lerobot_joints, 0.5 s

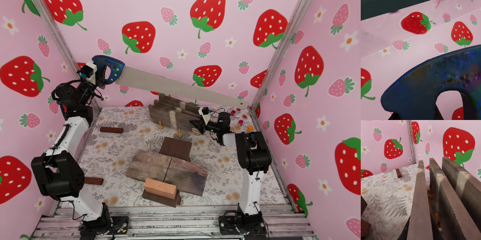R joints 8 121 66 43 -55 -4, 491 -101 163, 46 88 -9, 88 -47 -9, 19. L joints 9 99 89 43 35 15, 496 296 518, 78 -44 45, -18 -84 -51, 28. Camera -122 -29 871, 66 0 -75, 0 -100 0
{"right_j1.pos": 8.1, "right_j2.pos": 121.0, "right_j3.pos": 66.4, "right_j4.pos": 43.1, "right_j5.pos": -54.7, "right_j6.pos": -4.3, "right_grip.pos": 20, "left_j1.pos": 9.1, "left_j2.pos": 99.0, "left_j3.pos": 89.2, "left_j4.pos": 42.8, "left_j5.pos": 35.0, "left_j6.pos": 15.5, "left_grip.pos": 28}

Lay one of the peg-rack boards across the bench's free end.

{"right_j1.pos": 7.4, "right_j2.pos": 113.5, "right_j3.pos": 68.2, "right_j4.pos": 52.0, "right_j5.pos": -57.9, "right_j6.pos": -2.6, "right_grip.pos": 0, "left_j1.pos": 9.1, "left_j2.pos": 99.0, "left_j3.pos": 89.2, "left_j4.pos": 42.8, "left_j5.pos": 35.0, "left_j6.pos": 15.5, "left_grip.pos": 0}
